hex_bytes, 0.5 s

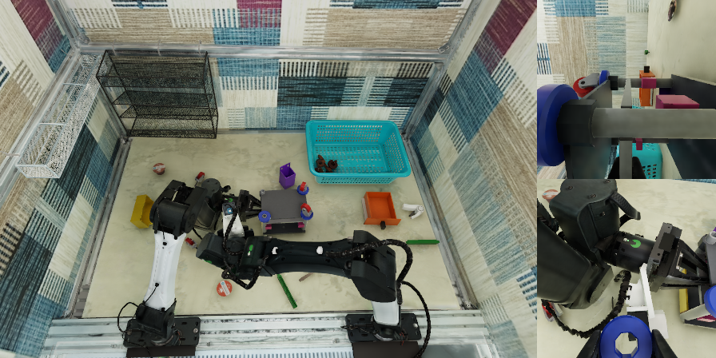R -91 825 401, -20 59 79, 97 2 23, 37. L 6 901 510, 99 0 -16, 1 100 1, 6. Camera 982, 1 82 57, 100 -1 0

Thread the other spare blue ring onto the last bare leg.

8EFA67A536598338B5AC0800800800800800800FFF
